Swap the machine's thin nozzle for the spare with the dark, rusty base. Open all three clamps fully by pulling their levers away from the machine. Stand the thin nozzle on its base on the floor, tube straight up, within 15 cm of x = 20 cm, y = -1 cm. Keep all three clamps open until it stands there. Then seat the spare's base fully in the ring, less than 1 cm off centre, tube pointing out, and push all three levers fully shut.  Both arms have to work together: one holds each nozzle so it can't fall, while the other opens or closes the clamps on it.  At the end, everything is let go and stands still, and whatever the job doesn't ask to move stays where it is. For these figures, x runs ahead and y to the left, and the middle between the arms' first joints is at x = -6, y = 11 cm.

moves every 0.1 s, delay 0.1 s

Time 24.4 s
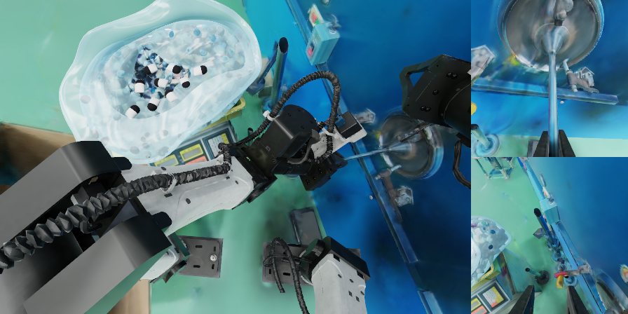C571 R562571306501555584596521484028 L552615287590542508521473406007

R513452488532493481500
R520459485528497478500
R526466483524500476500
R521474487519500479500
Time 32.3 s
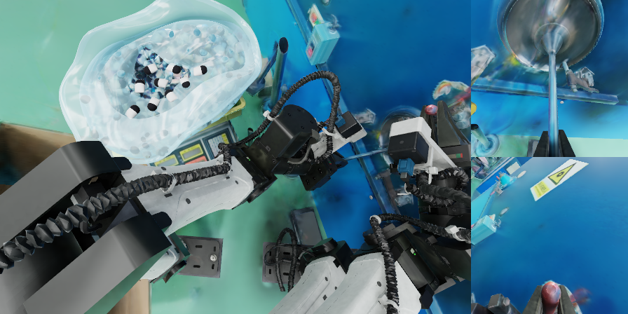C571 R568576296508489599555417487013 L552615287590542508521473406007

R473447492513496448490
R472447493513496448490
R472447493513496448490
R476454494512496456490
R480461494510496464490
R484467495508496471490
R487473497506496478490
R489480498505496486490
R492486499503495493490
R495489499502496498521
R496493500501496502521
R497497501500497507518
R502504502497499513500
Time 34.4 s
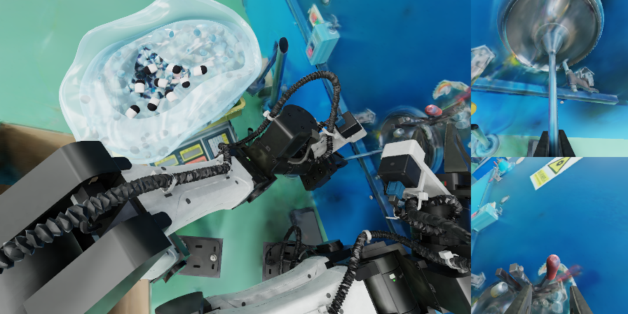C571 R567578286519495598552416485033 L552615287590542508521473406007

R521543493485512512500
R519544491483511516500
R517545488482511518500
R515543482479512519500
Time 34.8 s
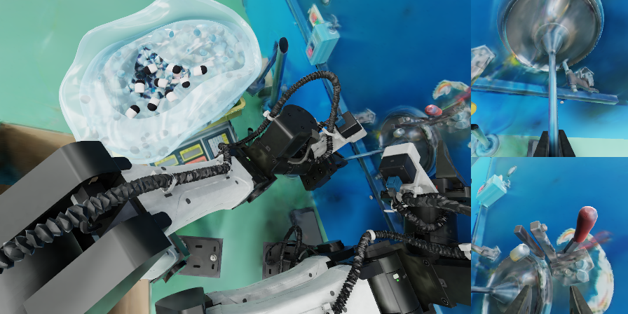C571 R572589285528510595559420490033 L552615287590542508521473406007

R512542477478513519500
R509540473476513518500
R507540470475512517500
R506543468474510516500
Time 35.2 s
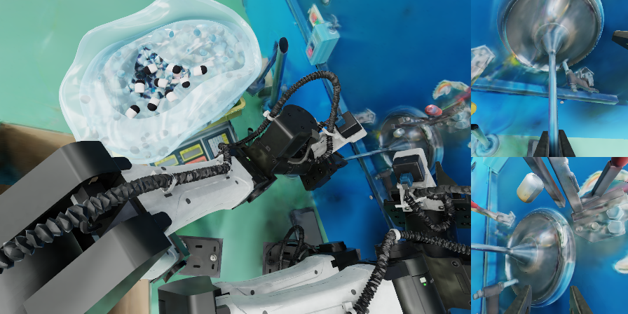C571 R578600278539533586570429496033 L552615287590542508521473406007

R505543466473508515500
R501533475479504511500
R504529475480503507500
R509527473480502504500
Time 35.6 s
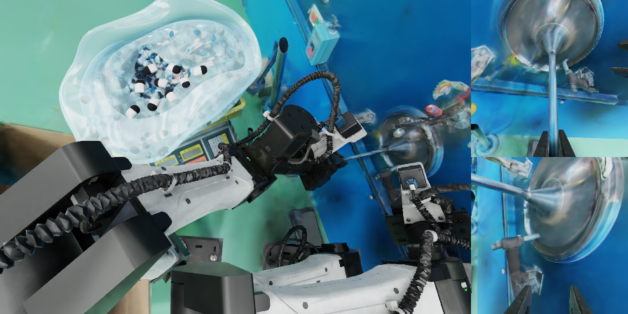C571 R581613270541556572579438503033 L552615287590542508521473406007

R511524473481502503500
R515525475484503500500
R516522478487503496500
R518521480489504494500
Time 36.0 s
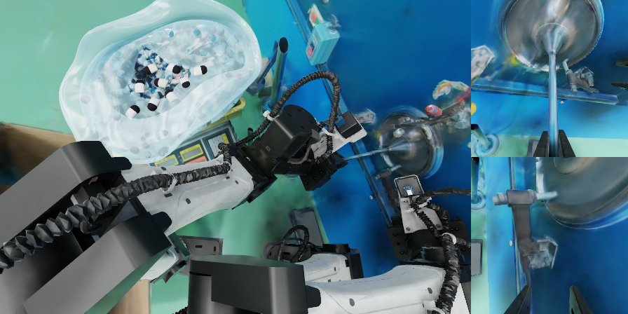C571 R585621263542568560580441510033 L552615287590542508521473406007

R514522483491503496500
R507521490494502499500
R503518494497500501500
R498517497498500503500
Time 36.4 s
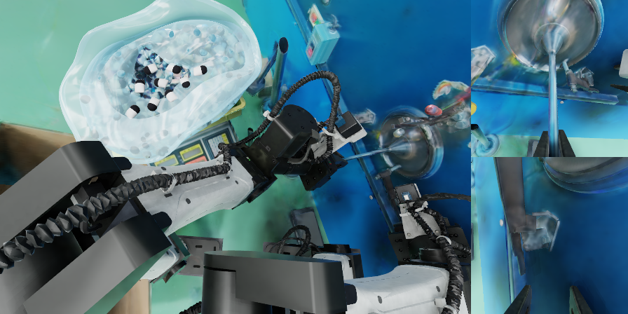C571 R589627259547571552578439512033 L552615287590542508521473406007

R497515498499499504500
R496514499499499504500
R495513500500499504500
R495513500500499504500
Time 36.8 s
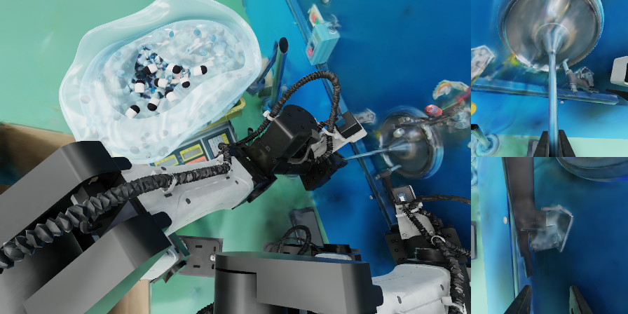C571 R589630258546572552580441512033 L552615287590542508521473406007

R494514500500499505500
R494512500500499505500
R494508500500499504500
R494506500500499504500
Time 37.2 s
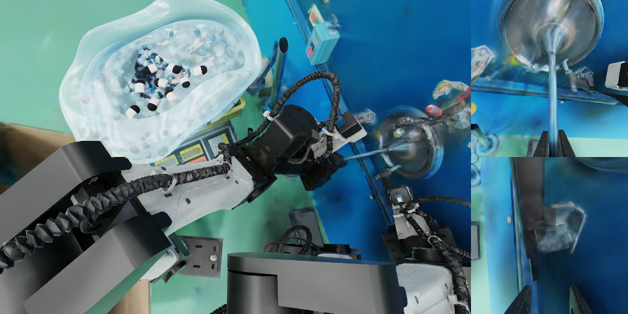C571 R589633258545573551581442512033 L552615287590542508521473406007

R493506501500499504500
R493506501500499504500
R493506500500499504500
R494505500500500504500
R494505500500499503500
R494504501
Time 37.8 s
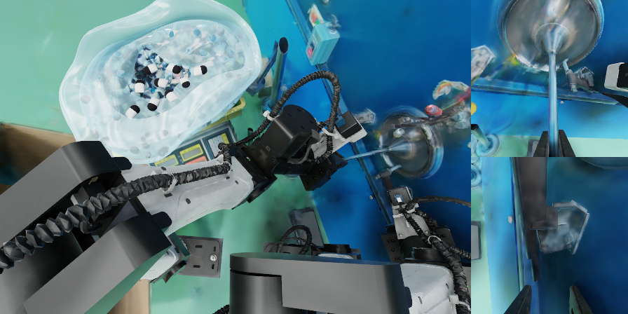C571 R589634258544573551581443512033 L552615287590542508521473406007

R495503500
R496502501
R497501501
hold
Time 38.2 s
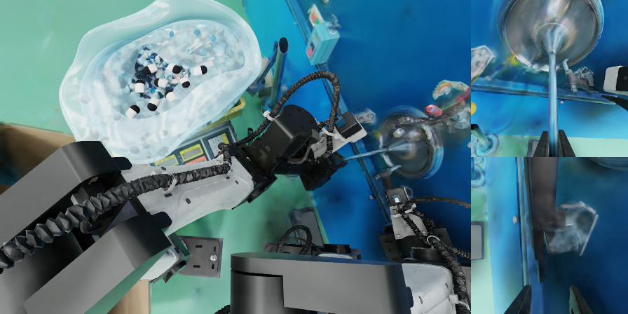C571 R588634258543574551582444513033 L552615287590542508521473406007

hold
hold
hold
hold
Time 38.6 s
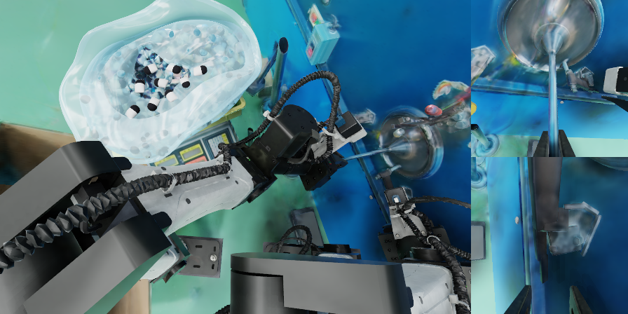C571 R587635258542575551582445513033 L552615287590542508521473406007

R504502503500501498500
R508505505500502497500
R510507505500503496500
R513506504500503495500
R510507504500503497500
R505509505500502499500
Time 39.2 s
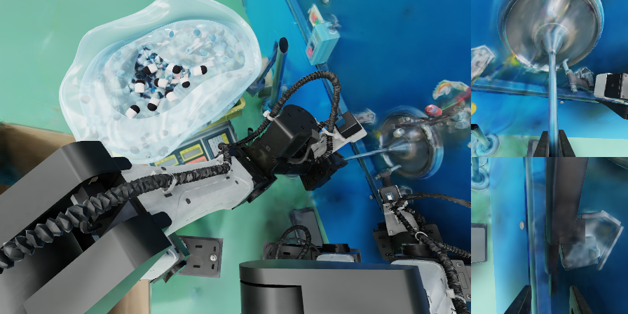C571 R586639260541575552583446514033 L552615287590542508521473406007

R506504503
R507500501500503497500
R510497499500503496486
R509497499500503497486
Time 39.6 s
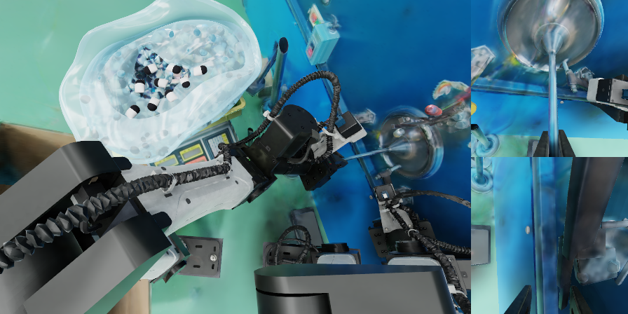C571 R586641261539576552583447514030 L552615287590542508521473406007

R508497499500503497492
R504499499
R504499499
R504499499
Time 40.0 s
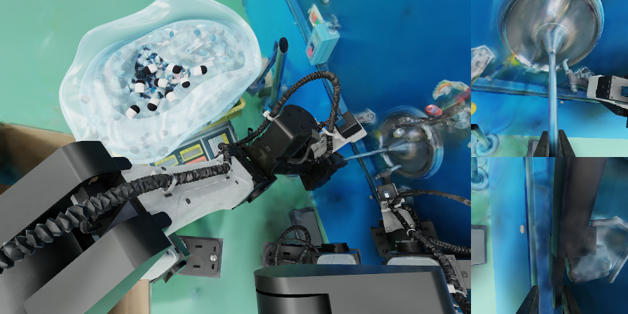C571 R587640261541575552583445513020 L552615287590542508521473406007

R503499500500501499491
R502499500500500499491
R501499500500499499495
hold
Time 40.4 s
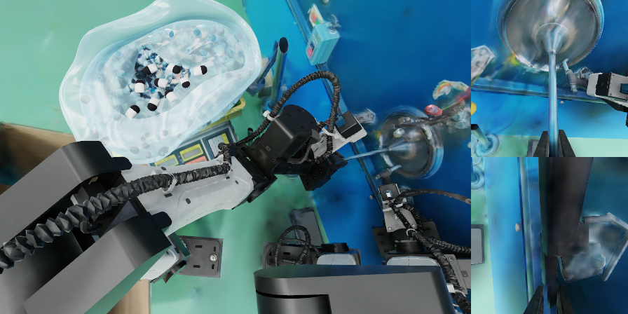C571 R588640261543574551582444512011 L552615287590542508521473406007

hold
hold
R502500501500499500489
R504500502500499500489
R497504499501505508493
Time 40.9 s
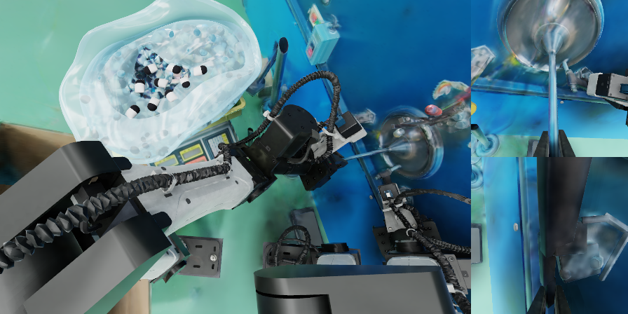C571 R588640261544574551581443513008 L552615287590542508521473406007

R493506496502510513493
R488508494503515519493
R484510492504520524493
R480510491506526529493
R477510491508530532493
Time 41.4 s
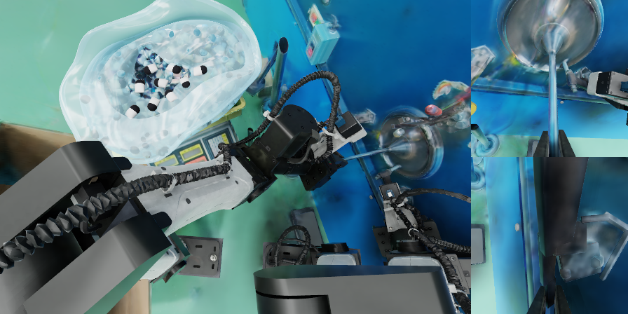C571 R588640261542575551584446510008 L552615287590542508521473406007

R474510491509533534493
R472510492510534535493
R471510492510535535493
R471509492510536535492
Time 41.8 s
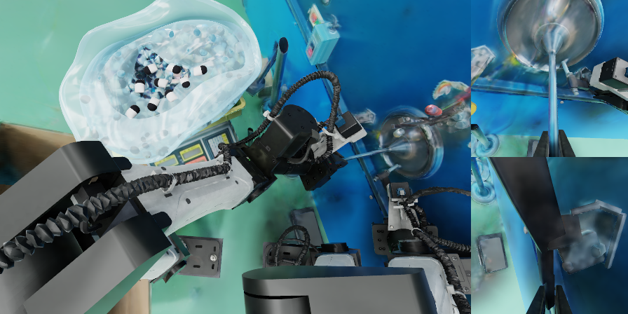C571 R585640260538578549591460493009 L552615287590542508521473406007

R471508493510537535492
R470508493510538535492
R471508494510539534492
R471507494510540533492
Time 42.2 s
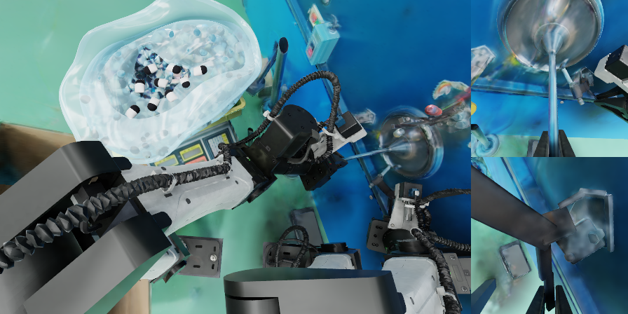C571 R581640260535581547593476472009 L552615287590542508521473406007

R472507494509539531492
R473506495509538529492
R476507494508536527491
R477508493507535525491
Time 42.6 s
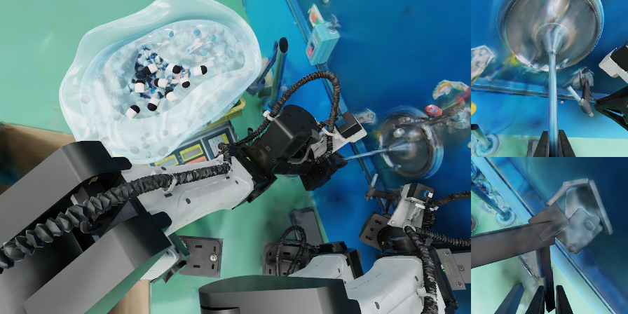C571 R578639261534582545587491452010 L552615287590542508521473406007

R479508492505533524491
R480508491503533523491
R481508491501532523491
R482507491501532522491
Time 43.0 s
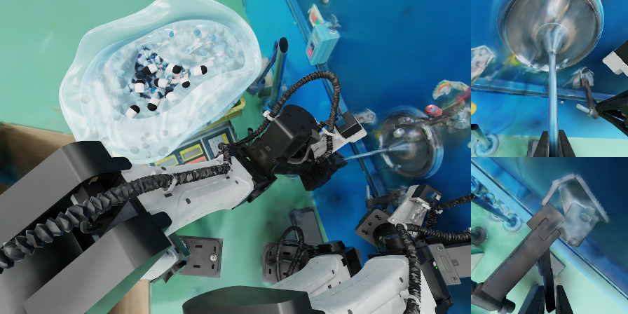C571 R576638261534583544579500439010 L552615287590542508521473406007

R484505493501529521491
R484503495501527519491
R484503495502525519491
R485503495503524518490
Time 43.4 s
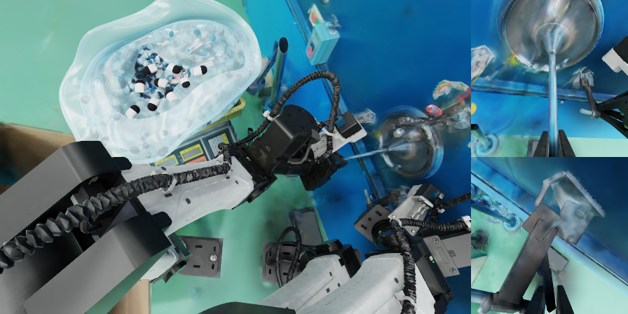C571 R575638261535585539574501432011 L552615287590542508521473406007

R485503495504522518490
R485503495505521517490
R485503495505521517490
R484503496505520517490
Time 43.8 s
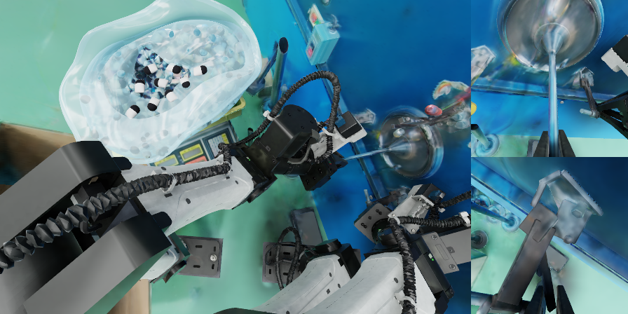C571 R575638261535586537572501431011 L552615287590542508521473406007

R484503496505520517490
R484503496505520517490
R486503496505516515490 L497485496503504495494
R488503496505512512490 L494471491506508490494
R488503497505510511490 L494467489507509489494
R490503497505505508490 L481469488510509489494
R491503498505500505490 L472470488514508490494
R493503498505497503490 L475485493515508495494
R494503498503495501490 L486496499516508499494
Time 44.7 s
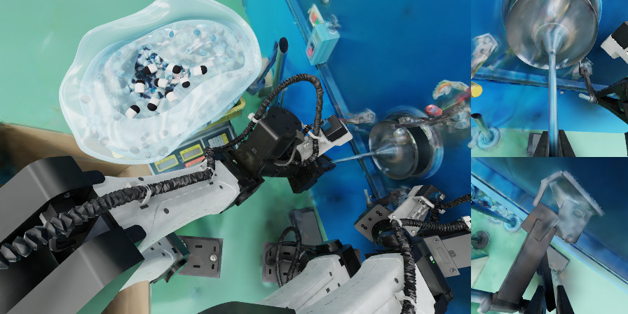C571 R575638261534585540574502433011 L544617286589544508521474406007

R495503498502494500490 L496502502516509501494
R494504498501497502491 L499512501514509504494
R494504498501499503491 L499520503511509507494
R494504497501501504492 L500522505510508508494
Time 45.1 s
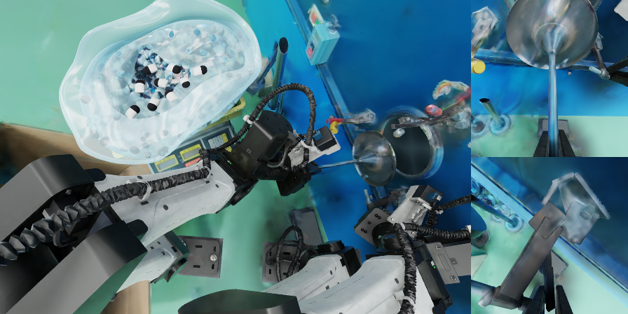C571 R575638261534583544579501438009 L540625285584554506520481404007

R494504497501502504492 L500520506510509509494
R494504498501503505492 L503516510511510508494
R494504497501504505492 L507507511512511505494
R494504497501504505492 L507509512512512506494
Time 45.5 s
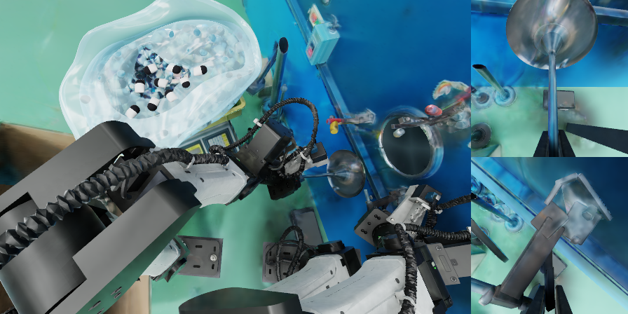C571 R575638261534583544580500440009 L535641284571570503519485403007

R495504498501504505492 L504514510512513509494
R495504498500504504492 L505509508510511506494
R496504498500504504492 L502514507509512509494
R496504498500504504492 L501518505509514511494
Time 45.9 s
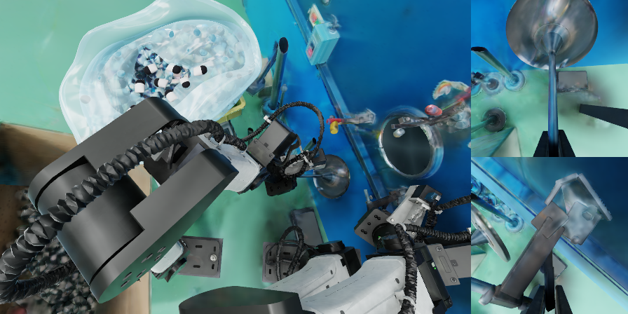C571 R575638261533583545580500440009 L532650287559581503515493401007

R496503498500504504492 L506511504507513507494
R496503498500504504492 L504514503507514509494
R496504498500504504492 L502518503507515511494
R496503498500504504492 L501525504508517514494
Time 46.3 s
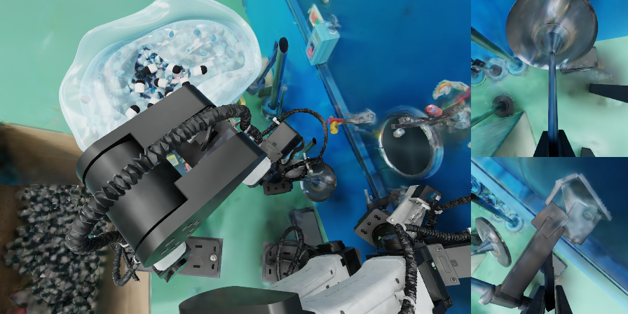C571 R575638261533583545580500440009 L530659288545589503506500400007

R496504498500504504492 L498530504507518517494
R496504498500504504492 L495531503507519518494
R496503498500504504492 L494531503507519519494
R496504498500504504492 L494530502507520519494
